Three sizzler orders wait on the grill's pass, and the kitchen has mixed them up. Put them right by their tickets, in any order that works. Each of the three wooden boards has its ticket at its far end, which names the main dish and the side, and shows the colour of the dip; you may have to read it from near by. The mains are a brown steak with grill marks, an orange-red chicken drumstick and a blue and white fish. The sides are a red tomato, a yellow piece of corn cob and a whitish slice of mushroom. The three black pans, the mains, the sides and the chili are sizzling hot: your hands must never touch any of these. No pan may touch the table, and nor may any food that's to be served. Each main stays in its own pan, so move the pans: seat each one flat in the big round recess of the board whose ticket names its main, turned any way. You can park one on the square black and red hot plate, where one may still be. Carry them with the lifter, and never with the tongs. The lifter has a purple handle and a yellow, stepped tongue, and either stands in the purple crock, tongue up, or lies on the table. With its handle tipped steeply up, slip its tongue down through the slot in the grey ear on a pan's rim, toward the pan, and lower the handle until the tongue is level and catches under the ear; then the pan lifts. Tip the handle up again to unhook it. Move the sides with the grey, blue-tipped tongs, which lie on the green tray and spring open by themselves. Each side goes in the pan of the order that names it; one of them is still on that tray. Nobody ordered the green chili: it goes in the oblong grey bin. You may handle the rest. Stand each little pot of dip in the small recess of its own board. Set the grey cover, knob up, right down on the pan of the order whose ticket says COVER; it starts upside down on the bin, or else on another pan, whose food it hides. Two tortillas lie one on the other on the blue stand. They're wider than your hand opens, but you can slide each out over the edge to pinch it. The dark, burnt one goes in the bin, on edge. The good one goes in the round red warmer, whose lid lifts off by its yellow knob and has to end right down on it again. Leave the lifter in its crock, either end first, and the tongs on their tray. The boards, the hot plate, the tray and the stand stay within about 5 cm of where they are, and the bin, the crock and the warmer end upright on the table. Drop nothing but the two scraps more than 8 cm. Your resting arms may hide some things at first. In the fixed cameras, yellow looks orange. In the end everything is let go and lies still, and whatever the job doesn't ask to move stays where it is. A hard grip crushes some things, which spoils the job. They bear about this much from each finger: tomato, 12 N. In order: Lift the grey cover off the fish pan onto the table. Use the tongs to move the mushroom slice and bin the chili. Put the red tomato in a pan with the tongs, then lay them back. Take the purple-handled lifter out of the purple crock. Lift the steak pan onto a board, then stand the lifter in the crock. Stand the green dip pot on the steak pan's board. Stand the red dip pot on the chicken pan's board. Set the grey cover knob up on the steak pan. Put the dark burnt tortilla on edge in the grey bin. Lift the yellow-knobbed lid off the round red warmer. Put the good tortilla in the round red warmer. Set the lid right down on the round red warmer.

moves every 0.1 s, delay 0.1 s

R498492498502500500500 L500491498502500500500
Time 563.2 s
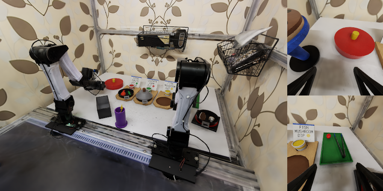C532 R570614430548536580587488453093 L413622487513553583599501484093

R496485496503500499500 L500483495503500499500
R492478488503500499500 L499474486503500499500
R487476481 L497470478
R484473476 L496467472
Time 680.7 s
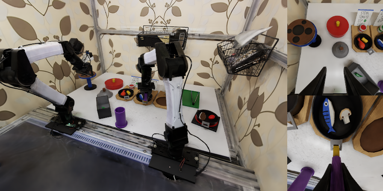C532 R505615430498600508600501508022 L412587458520582554594500465044

R500503498511502499490
R500503498511502500490
R500503499511502500490
R500503499511502500490
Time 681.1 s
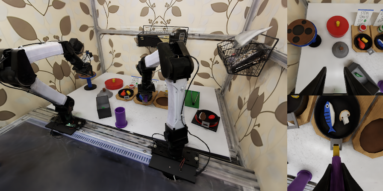C532 R505616428497598519600501509022 L412587458520582554594500465044

R500503500512502500490
R500504500513503500490
R500504500514503500490
R500504500516503500490
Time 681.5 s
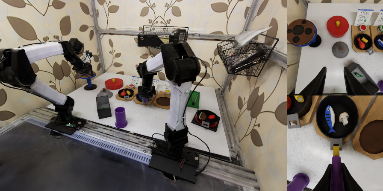C532 R505618426496595531600501509022 L412587458520582554594500465044

R499504500517503500490
R499504501518503501490
R499504501518503501490
R499504502518503502490
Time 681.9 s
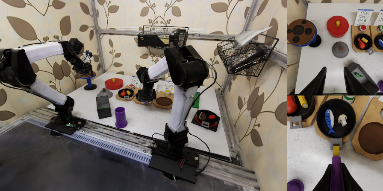C532 R505620424496588547600500509022 L412587458520582554594500465044

R499504502518503501490
R499504502518502502490
R499503503519502502490
R499503503519502502490
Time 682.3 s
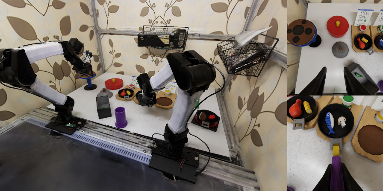C532 R506622423495578562600499509022 L412587458520582554594500465044

R499502504519502501490
R499501505517502501490
R499499506515502501490
R498498507512502501490
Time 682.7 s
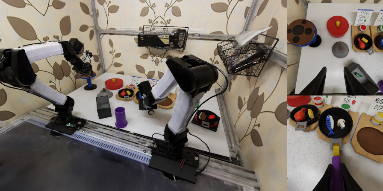C532 R506625422494567574600499508022 L412587458520582554594500465044

R498497507510502501490
R497495507507501501490
R497494507505501501490
R497494507504501501490
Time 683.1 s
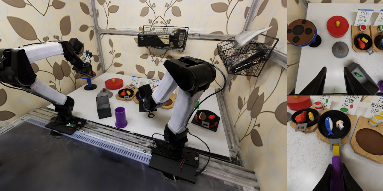C532 R506625422495562578600499508022 L412587458520582554594500465044

R497495506503501501490
R497497505
R497498504
R497498503
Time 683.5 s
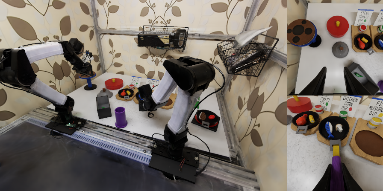C532 R506625423495560580600499507022 L412587458520582554594500465044

R498497502
R498497502
R498497502
R498498501
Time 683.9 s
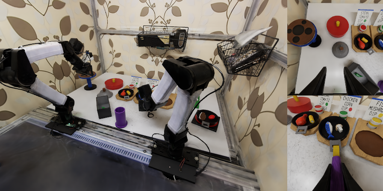C532 R506625423495560580600499507022 L412587458520582554594500465044

R499499501
R499500500
hold
hold
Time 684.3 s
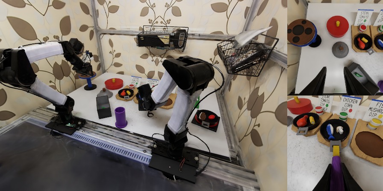C532 R506624423495560580600499507022 L412587458520582554594500465044

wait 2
R499494500501500501490
R498488501503500502490
R499484501503500502490
R499482501503500502490
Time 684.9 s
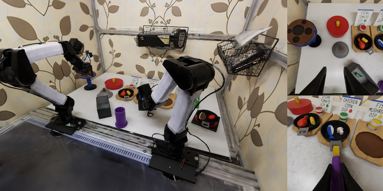C532 R505624423495560580600499507022 L412587458520582554594500465044

R499476502503500502490
R498472504503500502490
R497468505504500502490
R497465506505500503490
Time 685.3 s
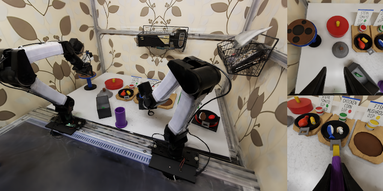C532 R506621422495561579600498507022 L412587458520582554594500465044

R498474505503500502490
R498484504502500501490
R498489504
R498490504
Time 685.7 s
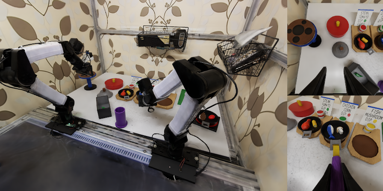C532 R506617422496562578600498507022 L412587458520582554594500465044

R497487506504500502490
R496486507505500503490
R496485508505500503490
R495484508505500503490
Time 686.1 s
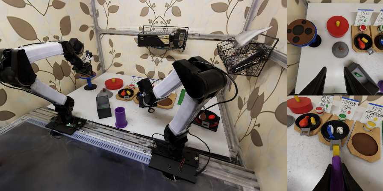C532 R507618421496564577600497507022 L412587458520582554594500465044

R496485508505500503490
R497487506505500503490
R498491504504500502490
R499493503503500502490
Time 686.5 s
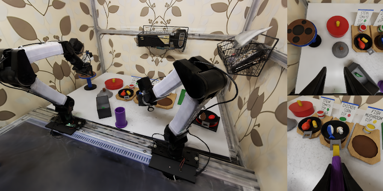C532 R506615423495562579600498507022 L412587458520582554594500465044

R500496502
hold
hold
hold
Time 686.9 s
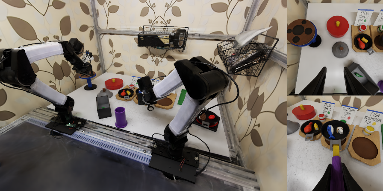C532 R505614423494560580600499507022 L412587458520582554594500465044

hold
R501502499
R500502499
R500502499
R501502499
R501502499
R501502499
R504495499501500500490
R507489499503500501490
R514486497502498501490
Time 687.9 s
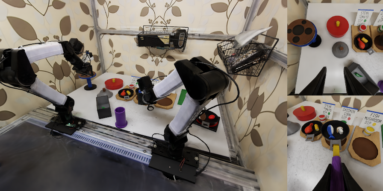C532 R505612424494559581600500508022 L412587458520582554594500465044

R522489494501497499490
R533492489498494497490
R537495484496491495490
R541498482494489494490
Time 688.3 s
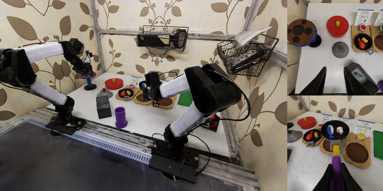C532 R514604424492552585600503507022 L412587458520582554594500465044

R539501480494486494490
R536511479492483495490
R533518478492481496490
R529530478490479498490
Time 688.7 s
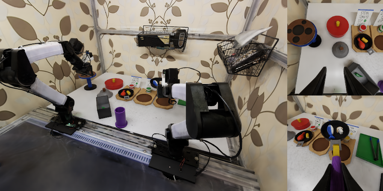C532 R533599422494551586600498508022 L412587458520582554594500465044

R526538479490477500490
R519539481491477501490
R513535483494477503490
R499528487498479503490
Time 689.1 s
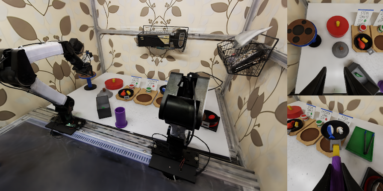C532 R550608417490559580599497515022 L412587458520582554594500465044

R490523492501481504490
R484520495502485504490
R483520496502488505490
R486518497501492505490
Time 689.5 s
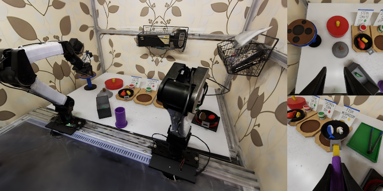C532 R552615415481561577596496526022 L412587458520582554594500465044

R487516498501494505490
R488511498501495505490
R488509497501495506490
R488507497500495506490
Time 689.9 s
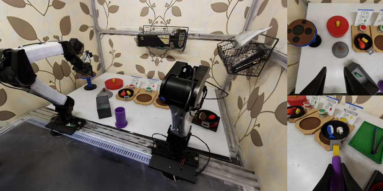C532 R552618415480560578596495528022 L412587458520582554594500465044

R487507496499495507490
R487507495498495507490
R486507495498495507490
R486507494498495507490
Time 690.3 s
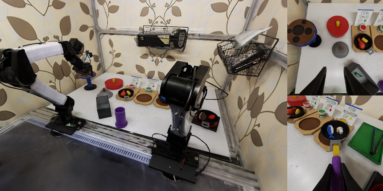C532 R552618415481559578596494528022 L412587458520582554594500465044

R486507494498495507490
R488506495498495507490
R491505496498497505490
R494503496499498504490
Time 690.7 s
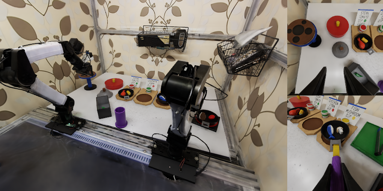C532 R550619415476559577595498531022 L412587458520582554594500465044

R497502497
R498501498
hold
hold
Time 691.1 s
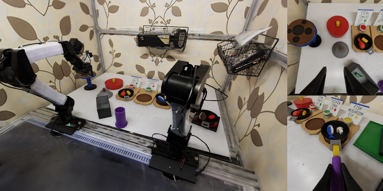C532 R549620414473558577595501533022 L412587458520582554594500465044

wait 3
R501500500
hold
R501501500
R501502500
R502503500
R503505500
R503506500
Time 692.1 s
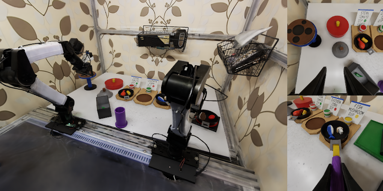C532 R549621414473559576595501532022 L412587458520582554594500465044

R502507501
R502506502
R502505503
R502504503
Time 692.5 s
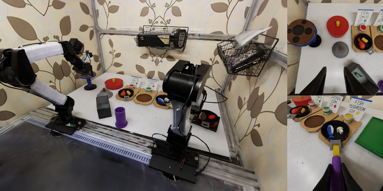C532 R549623413473559576595502532022 L412587458520582554594500465044

R502503503
R502502502
R502501502
R502501501
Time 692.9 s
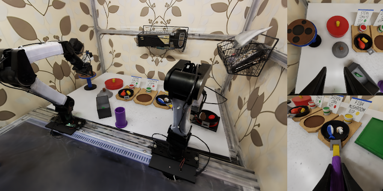C532 R549624414473559576595502532022 L412587458520582554594500465044

R502502501
R501502501
hold
hold
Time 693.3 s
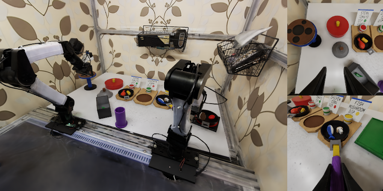C532 R549624414473558577595501532022 L412587458520582554594500465044

hold
hold
R500500500498500499490
R500500500497500499490
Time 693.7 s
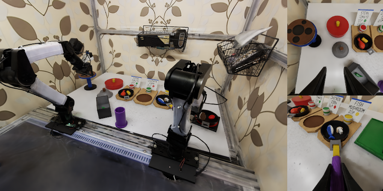C532 R549624414473558577595500533022 L412587458520582554594500465044

R500498500494500498490
R501497500491500497490
R502495500486500495490
R502495500483500494490
R502494499481500493490
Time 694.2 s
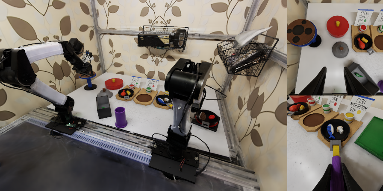C532 R549623415473564572594501534022 L412587458520582554594500465044

R502496497479500492490
R501498495478500492490
R501500494477501493490
R501501493477501493490
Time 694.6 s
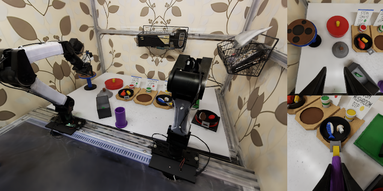C532 R549619417477576561593499536022 L412587458520582554594500465044

R501500493477502493490
R501499494478502493490
R501499494479503493490
R501498494480503493490
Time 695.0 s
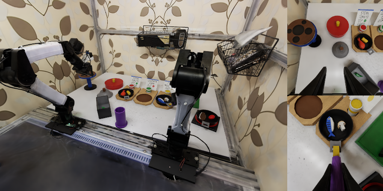C532 R549618418481587546592500538022 L412587458520582554594500465044

R500497494481503493490
R501497494481504493490
R501497495481504493490
R500497495481504493490
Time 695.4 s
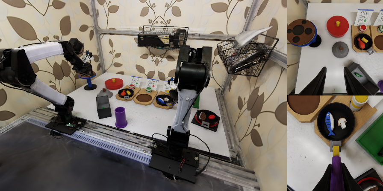C532 R548617420486593533592500538022 L412587458520582554594500465044

R500497495481503493490
R500497496481503493490
R500496496482502492490
R500497496483502492490
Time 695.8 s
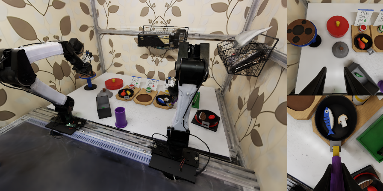C532 R548615421491598518593502537022 L412587458520582554594500465044

R500497496484502492490
R500497496485502493490
R501497495487502494490
R501498494489502495490
